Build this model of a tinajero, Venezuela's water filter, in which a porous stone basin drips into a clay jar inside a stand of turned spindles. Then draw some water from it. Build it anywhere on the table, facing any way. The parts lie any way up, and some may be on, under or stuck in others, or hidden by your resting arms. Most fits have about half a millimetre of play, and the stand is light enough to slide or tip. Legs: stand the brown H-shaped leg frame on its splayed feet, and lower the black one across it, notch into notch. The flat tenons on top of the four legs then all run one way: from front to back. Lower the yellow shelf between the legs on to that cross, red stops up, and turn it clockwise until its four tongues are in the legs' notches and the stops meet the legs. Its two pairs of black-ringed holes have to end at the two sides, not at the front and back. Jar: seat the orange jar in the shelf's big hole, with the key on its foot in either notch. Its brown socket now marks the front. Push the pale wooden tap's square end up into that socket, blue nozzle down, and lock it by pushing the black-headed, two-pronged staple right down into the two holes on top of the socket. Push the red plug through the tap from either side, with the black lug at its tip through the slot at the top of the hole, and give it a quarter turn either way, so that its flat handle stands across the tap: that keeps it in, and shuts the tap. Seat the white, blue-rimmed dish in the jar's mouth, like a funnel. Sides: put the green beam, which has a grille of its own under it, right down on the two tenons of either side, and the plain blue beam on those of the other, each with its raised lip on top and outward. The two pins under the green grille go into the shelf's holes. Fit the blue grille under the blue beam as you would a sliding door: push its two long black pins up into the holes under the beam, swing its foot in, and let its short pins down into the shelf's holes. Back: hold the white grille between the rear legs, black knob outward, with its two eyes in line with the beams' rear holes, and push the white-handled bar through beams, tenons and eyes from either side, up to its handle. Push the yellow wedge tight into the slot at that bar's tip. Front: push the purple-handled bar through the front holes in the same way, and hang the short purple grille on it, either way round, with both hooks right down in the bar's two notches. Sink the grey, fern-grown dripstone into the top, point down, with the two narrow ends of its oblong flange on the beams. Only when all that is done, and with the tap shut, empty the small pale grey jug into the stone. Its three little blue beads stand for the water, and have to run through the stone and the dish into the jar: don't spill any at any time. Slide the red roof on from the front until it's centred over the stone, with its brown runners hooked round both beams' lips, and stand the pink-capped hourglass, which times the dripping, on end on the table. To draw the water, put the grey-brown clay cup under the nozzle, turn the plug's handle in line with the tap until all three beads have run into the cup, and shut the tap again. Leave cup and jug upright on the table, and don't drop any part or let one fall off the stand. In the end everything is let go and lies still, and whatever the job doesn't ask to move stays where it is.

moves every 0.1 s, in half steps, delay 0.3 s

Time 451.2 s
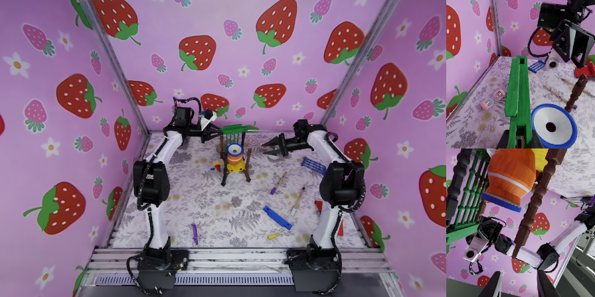C550 R546657386404528501510538408033 L500650407595525518519500402018

L500504503
L500504503
L500504503
L500506503
L500506503
L499506502
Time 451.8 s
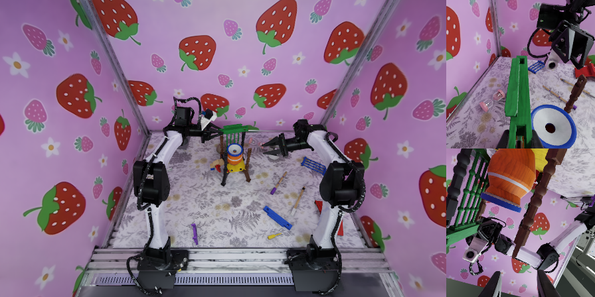C550 R546657386404528501510538408033 L500650407595525518518500402018

L499506502
L500508503
L499510504
L499510504
L498506503
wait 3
L499504502
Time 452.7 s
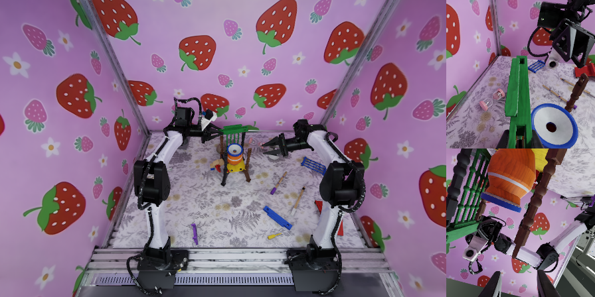C550 R546657386404528501510538408033 L500651407595525518518499402018

L497508500
L497512500
L497516500
L497516500
L497516500
L497516500
L497516500
L498516499
L498516499
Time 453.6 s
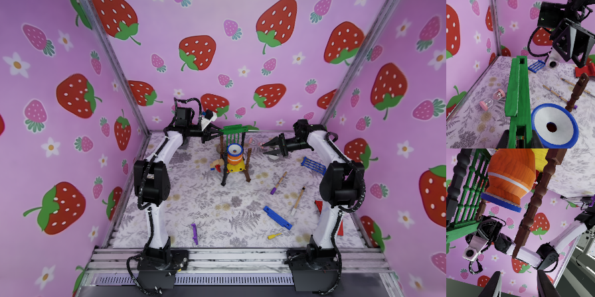C550 R546657386404528501510538408033 L500651408595525518518500402018

L500512500
hold
hold
hold
hold
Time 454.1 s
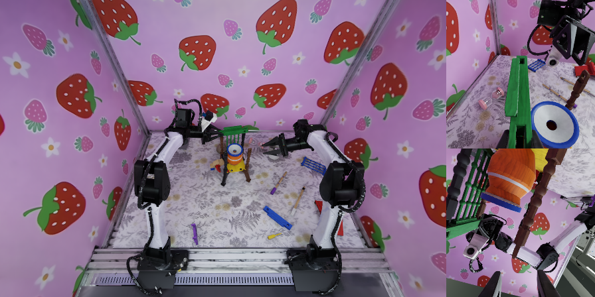C550 R546657386404528501510538408033 L500653407595525518518499402018

L500504500
L499508502
L497510500
L497512500502500501490
L499510502
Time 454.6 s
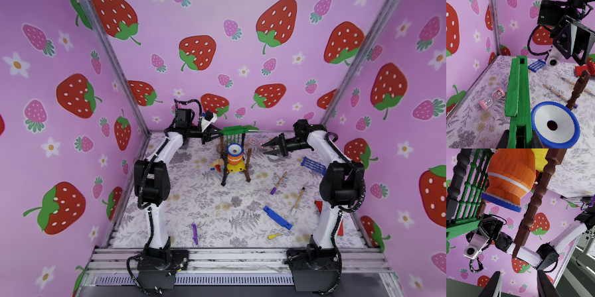C550 R546657386404528501510538408033 L500653407595525518518500402018

L499506502
hold
hold
hold
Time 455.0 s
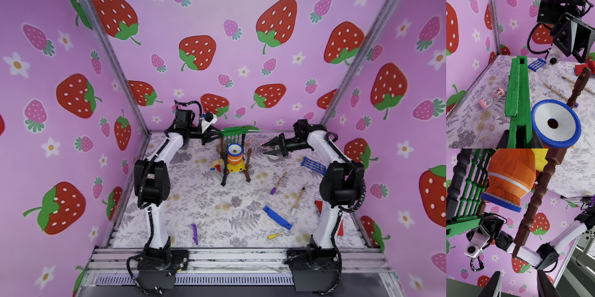C550 R546657386404528501510538408033 L500654407595525517518501402018

L499506502
L499508502
L500508500
L500510500
L499508502497500500490
L499510502
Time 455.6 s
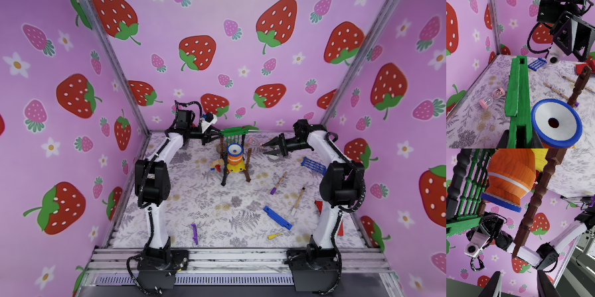C550 R546657386404528501510538408033 L500655407595525517518501402018

L499510502
L499510502
L499510502
L499510502
L499510502
L499510502
L499510502
L499508502
L500508500
L500508500
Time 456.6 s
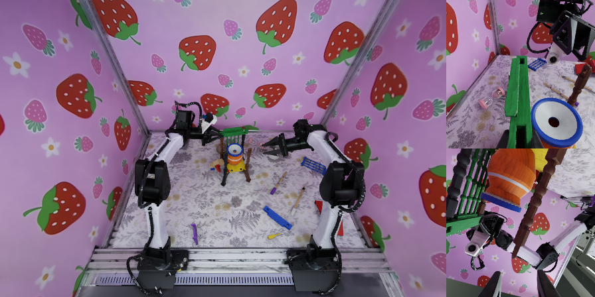C550 R546657386404528501510538408033 L500655408596524517517501401018

L500508500
L500508500
L500508500
L500508500
L500508500
L500504500
L500500500
L502500501
L503500500495500504490
L501502498495498504490
L500502500495498504490
L497506500495496504490
L499508502
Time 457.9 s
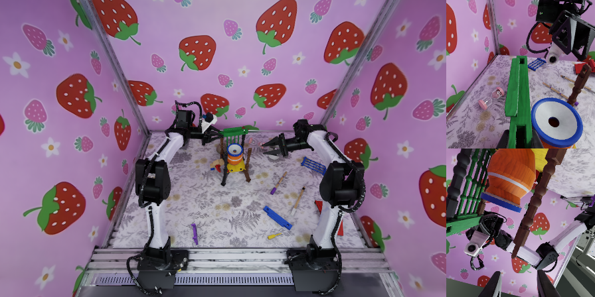C550 R546657386404528501510538408033 L500655408596524516516501401018

L499508502
L499508502
L496508502
L496508502
L497508500
L499508502
L499508502
L497506500
L497506500
L497506500
L498506499
L498506499
L498506499
L498506499
L498506499
L499502502
L500498500
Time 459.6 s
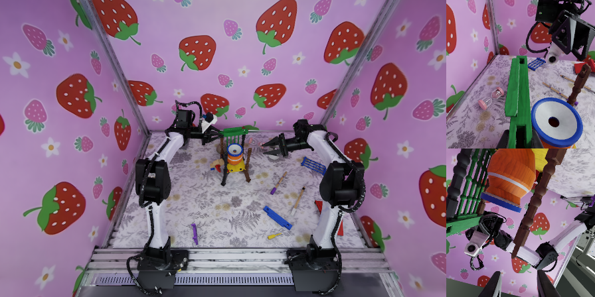C550 R546657386404528501510538408033 L500655408596525516516501401018

L500496500
L502494501495500504490
L500494503495500504490
L500494503
L500494503
L503490502
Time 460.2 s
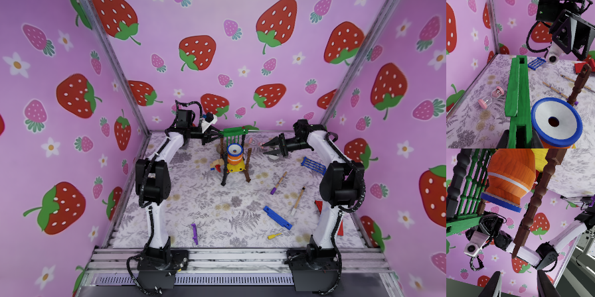C550 R546657386404528501510538408033 L500655408595527516517499402018

L503490502
L503492502
L502492501
L502492501
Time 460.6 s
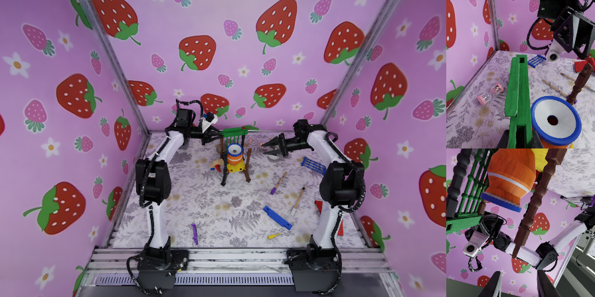C550 R546657386404528501510538408033 L500655408595528516517499402018

L502492501
L502494501
L502494501
L502494501
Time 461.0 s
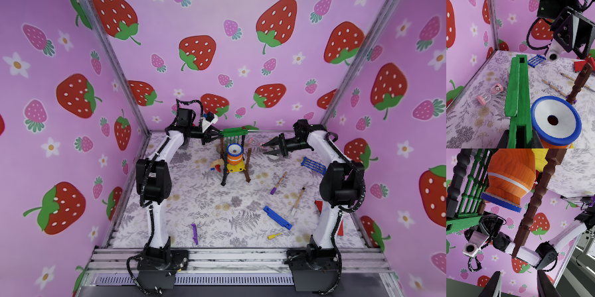C550 R546657386404528501510538408033 L500655408595528516517498401018

L502496501
L500496500
L500496500
L502496501
L502496501
L502496501
L500496500
L500496500
L500496500
L500500500
L500504500
L500508500
L501510498504500498490
L501510498
L500510497
